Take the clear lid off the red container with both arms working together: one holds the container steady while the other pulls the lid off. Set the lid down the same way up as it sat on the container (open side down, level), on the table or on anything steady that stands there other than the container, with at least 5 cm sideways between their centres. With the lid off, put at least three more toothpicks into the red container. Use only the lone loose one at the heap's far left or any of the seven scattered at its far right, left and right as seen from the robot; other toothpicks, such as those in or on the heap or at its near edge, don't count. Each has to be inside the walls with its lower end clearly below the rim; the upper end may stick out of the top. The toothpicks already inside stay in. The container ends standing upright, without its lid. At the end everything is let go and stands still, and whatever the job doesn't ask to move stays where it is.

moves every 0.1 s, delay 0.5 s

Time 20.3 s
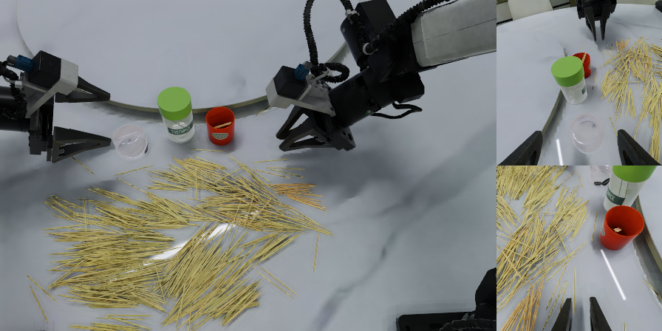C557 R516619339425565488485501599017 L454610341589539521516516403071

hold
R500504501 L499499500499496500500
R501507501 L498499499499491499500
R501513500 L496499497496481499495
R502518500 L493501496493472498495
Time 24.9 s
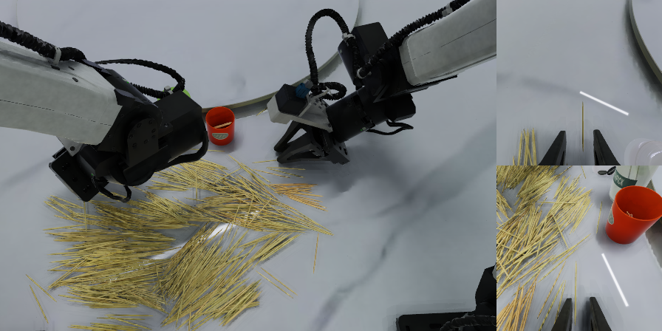C557 R515627339423562488485500599017 L440619331437565543558502581026

R503505501500501496500 L502513501
R504505502501501496500 L502519501
R504499503501501496500 L503520501
R504493503501501496500 L503519501
R501480503500503491500 L502517500
R499467504500506486500 L500518499
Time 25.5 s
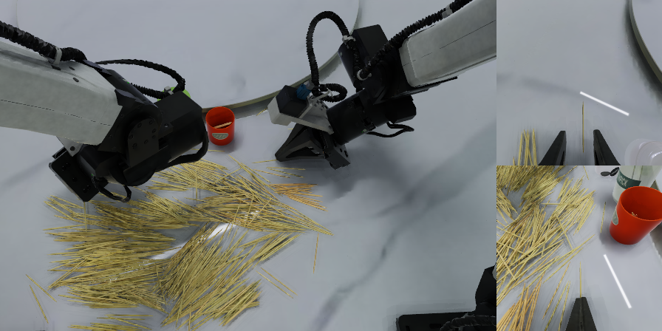C557 R515627338422562487484502599000 L440620331436564543558503581026

R493454508499510478500 L499516499
R487445512499514474500 L499515499
R480436516500517473500 L499511499
R480435515499520472500 L499510498
R481441513498522471500 L498508498
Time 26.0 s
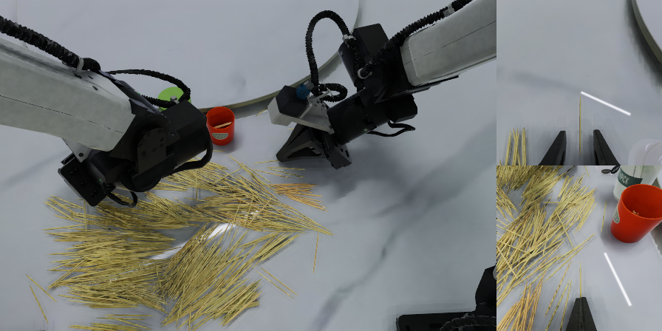C557 R516626337427567487485503599000 L441625332436564543558504581026

R482448511497523470500 L498508497
R480467512495524469500 L498508497
R479483511493524467500 L497508497
R482492511494522472500 L498507498
R485492509496519477500 L500506498
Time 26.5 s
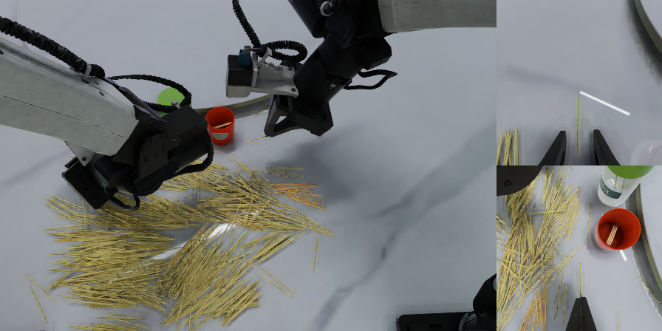C557 R509609341458591497499503600000 L441627332437565543558503581026

R495488504497515486500 L500506498
R498485501498511493500 L500505497
R501485496498507498500 L501505497
R498485496499505501500 L501505497
R495487498500504503500 L501505497
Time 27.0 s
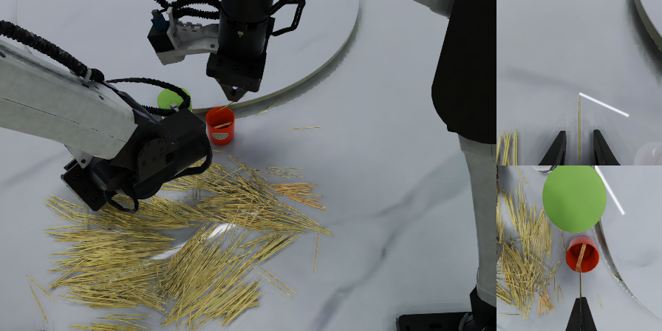C557 R496606349495600500520501598000 L440627332437563545559502581026

R492488499501504504500 L501505497
R490488500501504505500 L500505497
R489488501501503506500 L500504498
R490490500501502505500 L500504498
R493494499500501503500 L500504498
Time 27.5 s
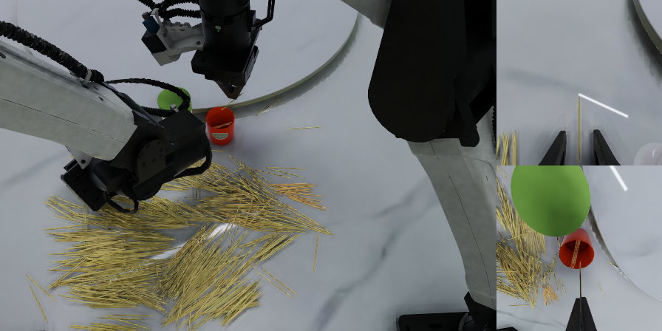C557 R498605349506600498526501597000 L440627332437563545559501581026

R495498497 L500504498
R496499498 L500504498
R498501498 L500504498
L500504498
L500504498
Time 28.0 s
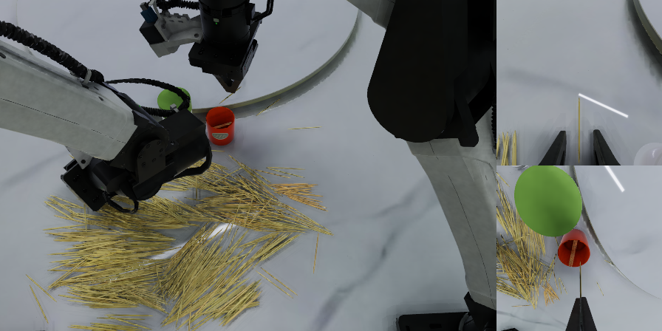C557 R497602350504600500528499596000 L440627332437563545559501581026

L500504498
L500504498
L500504498
R501505500 L500504498499500499474
R501509499500500499500 L500505498499500499474
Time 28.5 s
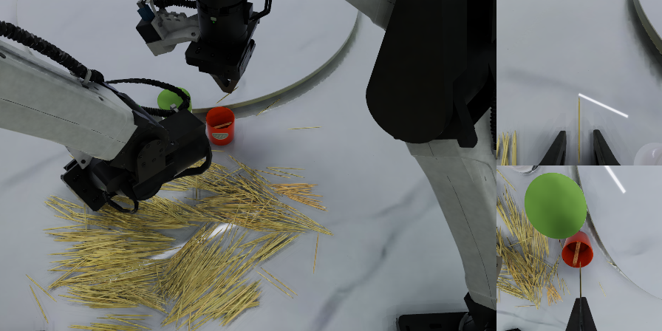C557 R496602349502600499529500596000 L440627332437563545559501581026

R502517498499500497500 L501504498498500498491
R500522499499500496500 L503504499
R497524501500500495500 L503501499
R496527502500500494500 L503499499
R497523504501500494500 L503496499498500497500
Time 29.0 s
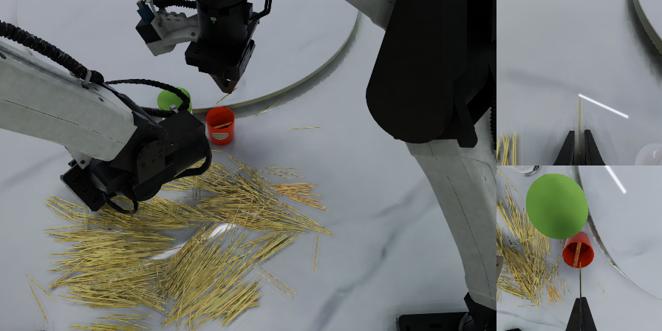C557 R496603349503600498529501596000 L440627332436562545559502581000

R498515506502500495500 L503494499498500497500
R499505508504501497514 L506486499497501496500
R500499509505501499510 L510478499495502495500
R502492507504500499507 L513471499494503494500
R502488506504500499500 L515464500494504494500
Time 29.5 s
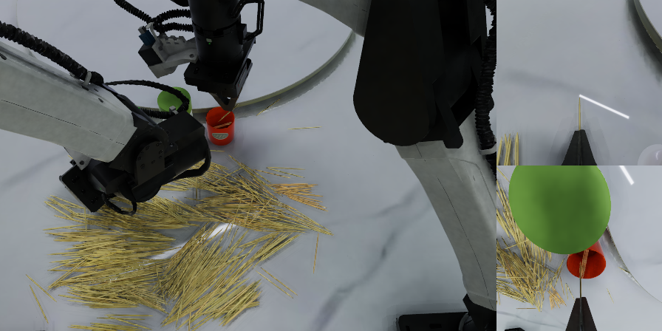C557 R496612346509599492528505596000 L440627332436562545559502581000

R507479507504498503500 L519457502493506494500
R515474505504497506500 L521450504493508495500
R527475504504493514500 L523446504493510494500
R534470508507490524500 L521445502492511495500
R534472516510488533506 L531443501488514493500
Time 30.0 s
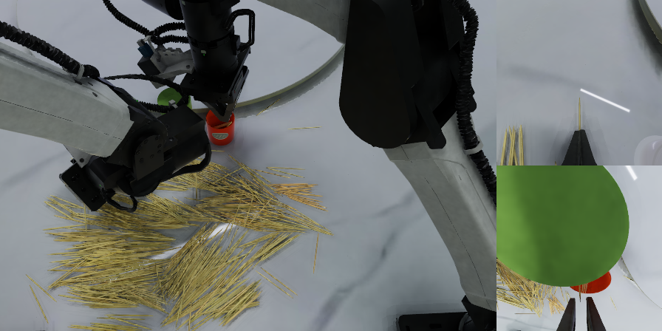C557 R494612348509599493529504596011 L443625331441571540559504580000

R527479523513486539506 L542440501484516490500
R521491523513484540506 L553445501481519487500
R519498521513482540500 L556456498479520487500
R518498520514481541500 L555471495476521490500
R518494519516481542500 L555478493475521490500
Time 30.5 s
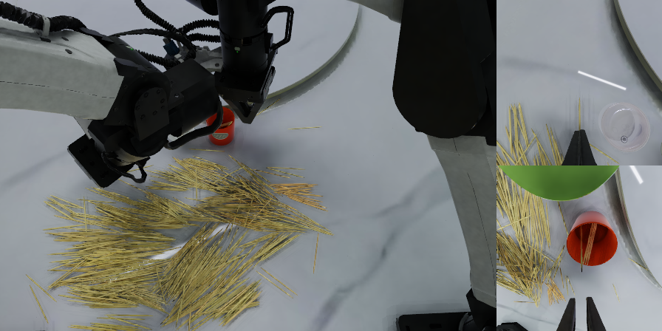C557 R508609345499599489525511596013 L453615332453581535566506575000

R517494517517481542505 L549482503476521489500
R515497514518481541505 L542485512477520487500
R510501511517482535500 L526492519481517490500
R506510507515484530500 L511497523484514493500
R500513502511488521500 L498495515490509497500
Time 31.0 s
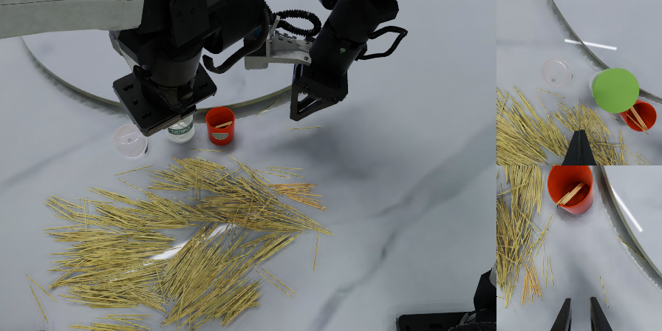C557 R525615350455588488509518598019 L482603338484597518583503556000

R497511499509492514500 L495490507495507500500
R495502500508495509500 L494484498498505501500
R496497502507496507500 L494482499501504501500
R498498501505497505500 L494483500502502502500
R498499500504498505500 L493484501502502502500
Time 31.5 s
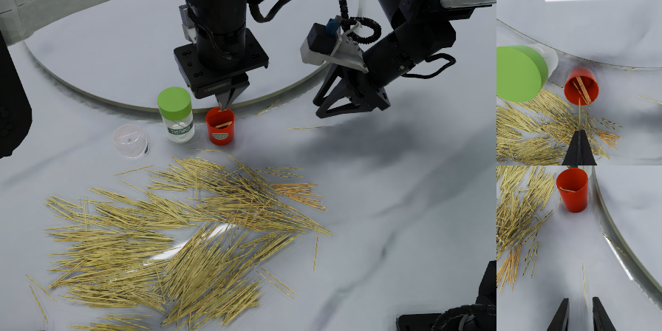C557 R531619353430570488493509599023 L494607347499600500590501543000

R499498500503499504500 L493484501503502502500
R499498500503499504500 L493484502503501502500
R500499499502499503500 L494486502503501502500
L495488502
L496492502
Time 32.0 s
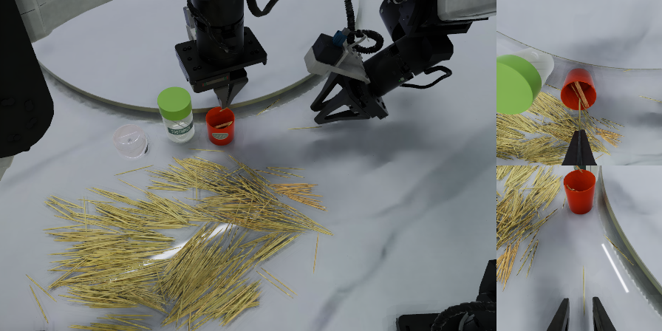C557 R530619354427567489488504599023 L494607346500600496592502540000

L496494502
L497495503
L499495503
L500496502
L500496501
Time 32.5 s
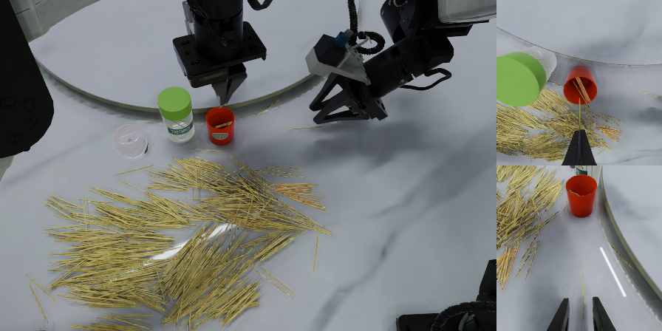C557 R530619353425565489487502599023 L493604346499600495592503539000

L500496501
L501496501
L501496501
L501496500
L501496500
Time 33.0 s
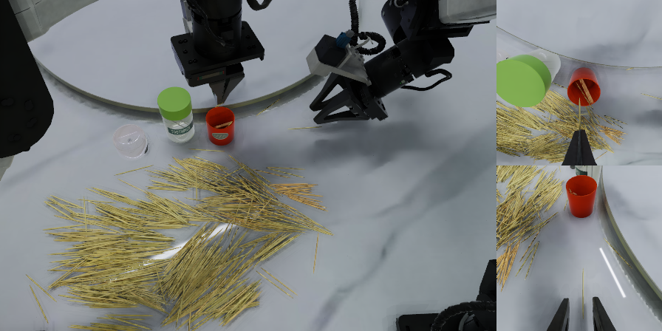C557 R530619353425565489487501599023 L493604346497600497592504539000

L501497500
hold
hold
hold
hold
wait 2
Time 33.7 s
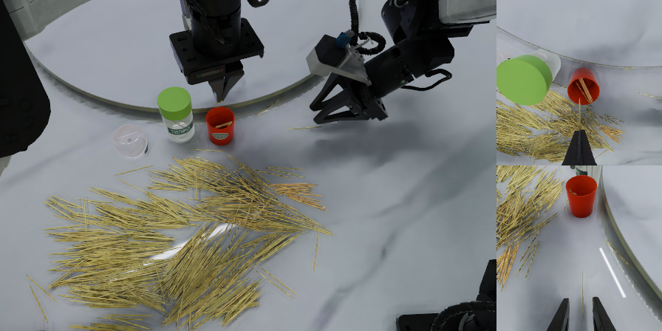C557 R530619353425565489487501599023 L493603346498600498592503539000

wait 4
R500503500 L500506500499500499500
R500507500 L501510499
R500513501 L501517498496500498500
R500518502501501500500 L502521498495500497500
R500521503 L503522500494500495500
R500523502 L502523502493500495500
R500521503 L502519503493500495500
R500520503 L502518502493501496500
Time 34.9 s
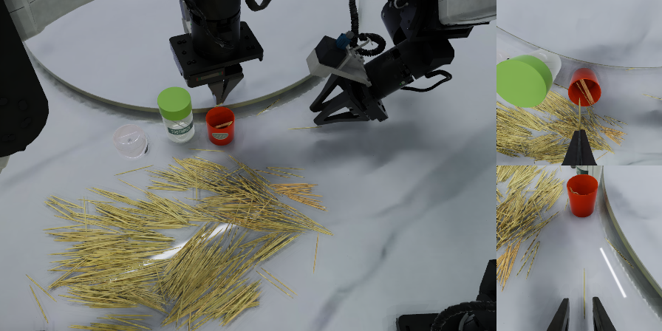C557 R530620353425565489487502599023 L492606346497600497592504539000

R500517503 L502518499493501497514
R500516503 L503519497494502498510
R500513502 L503513497494501499507
R500511502 L502508496494501500500
R500509501 L498490493497501501500
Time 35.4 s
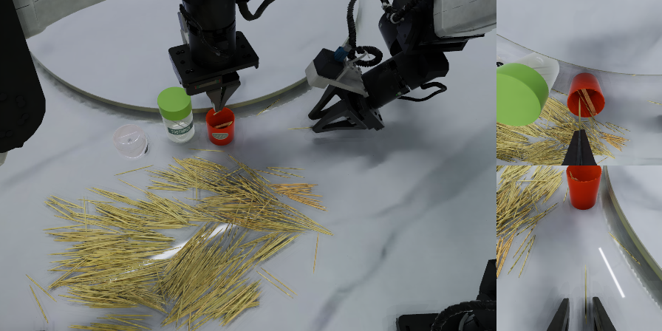C557 R530625353424565490487500599023 L492609347501600494592502540000

R500509500 L494473489499501502500
R500509500 L476465482503501504506
R500509500 L460457478508501506506
R500508500 L437463478512500507509
R500506500 L427475484515501508506
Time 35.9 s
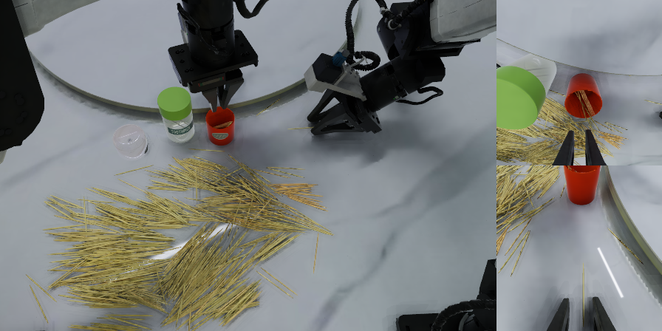C557 R530626353424565491487499599023 L492608348502600494592500540011

R500506500 L420491491517501509507
R501506500 L420497499518501509505
R501506500 L425497502519502508507
R502506499 L428494504520503508505
R502506499 L444494506517504507505
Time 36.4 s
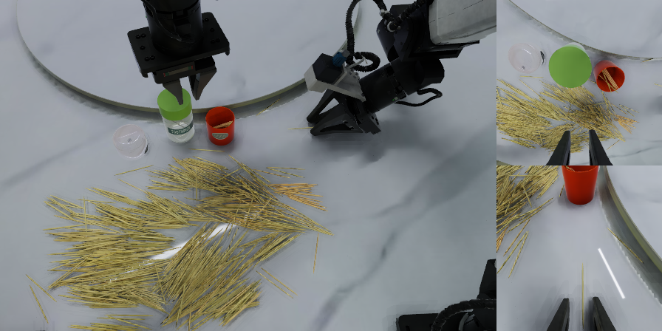C557 R529627353423563491488500599023 L476594337498600502592501540020

R502506500 L458496507513504506500
R502506500 L480499511508505505500
R502506499 L491503510504504504500
R502506500500500497500 L497503509503503503500
R502506500 L498504507502502502500
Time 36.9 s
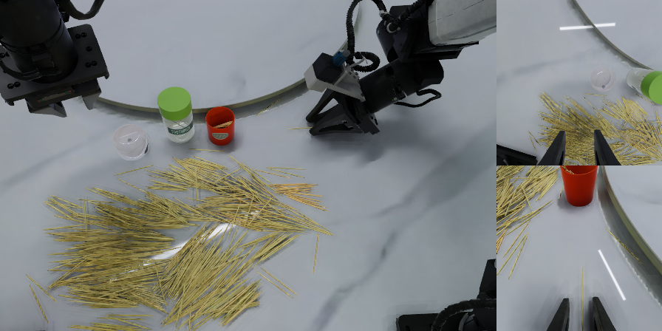C557 R529627354423563491488500599023 L443591330488597523590501543029

R502505500 L498504506
R502505500 L498503506
R502505500 L498502505
R502505500 L498502504
R502505500 L499502502
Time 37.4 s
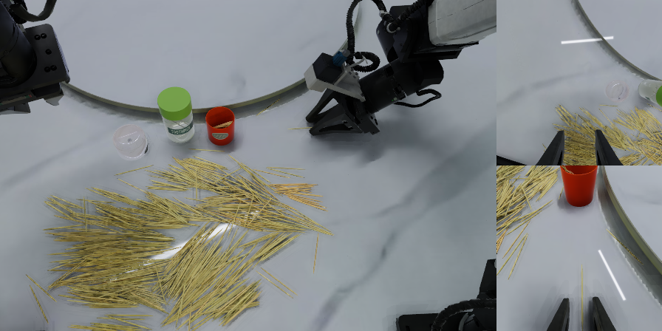C557 R529627354423563491488500599023 L440591331487595527592501540029

R502505500 L500502501
R502505500 L500503500
R503505500 L500503500
R502505500 L500502500
R502505500 L500502500
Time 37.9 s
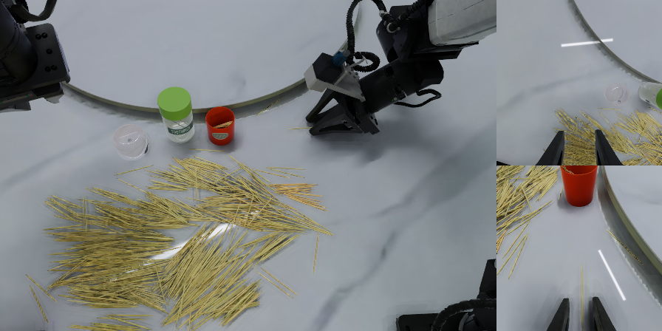C557 R529627354423563491488501599023 L439591333486595530592501539029

R502505500
R502505500
R502505500
R502505500
R502505500
R502505500
R502506500500500497477
R502506500500500497477
R503506500500500497492
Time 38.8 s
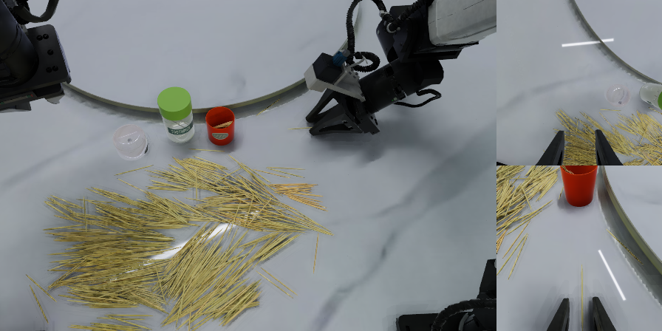C557 R529627354423563491488501599023 L439591333486595529592502539029

R503505500500500497500
R503500500500500496500
R503494500500500496500
R497481500500500491500
R492469499501501486500
R482457498502501477500
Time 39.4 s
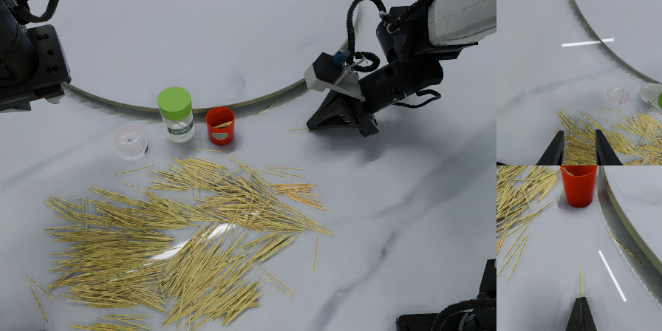C557 R529627354422562490489501599000 L439591333486595529592502539029

R474447498503501472500
R468439499504503470500
R469436500504505469500
R471440496503507468500
R473444493502508467500
R473459489501509466500
R474477486498509464500
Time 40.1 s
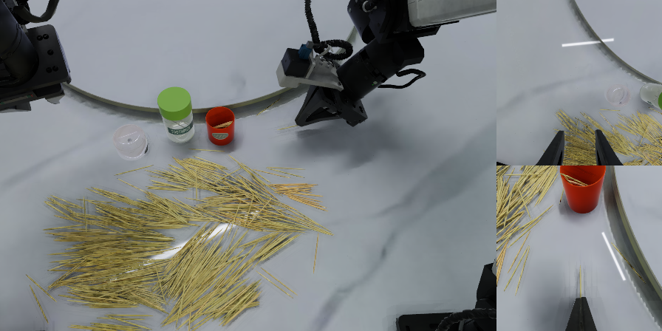C557 R518618354446584491486502599000 L439591333486595529592502539029

R480492483497509467500
R486494484497508472500
R500490485498507481500
R506484488498506488500
R512482490498504493500
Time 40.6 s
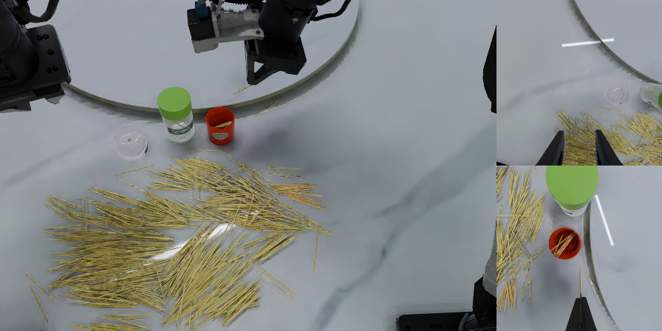C557 R498604355481598500488497599000 L439591333486595529592502539029

R509481493499503497500
R507484493
R505484493
R504484494
R503484494
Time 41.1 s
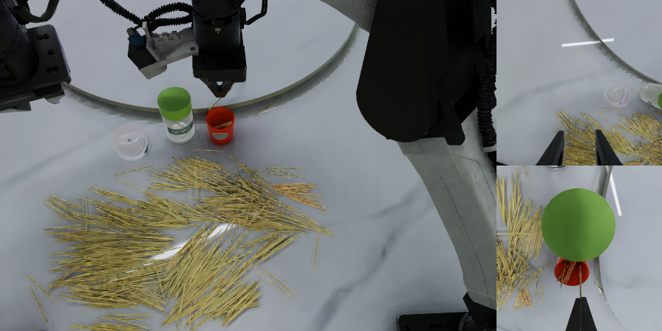C557 R493607352500600499493501600000 L439591333486595529592502539029

R502485495
R501487497
R501490498
R500490500
R499490500
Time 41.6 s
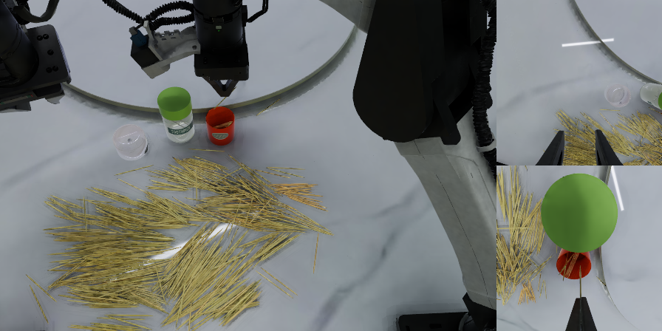C557 R495606351503600498494502600000 L439591333486595529592502539029

R499490501502500502500
R499492501
R499493501
R499496500
hold
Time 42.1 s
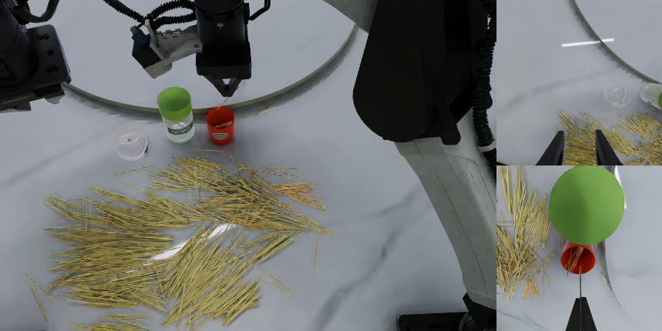C557 R495605351504600497494503600000 L439591333486595529592502539029

hold
hold
hold
hold
hold
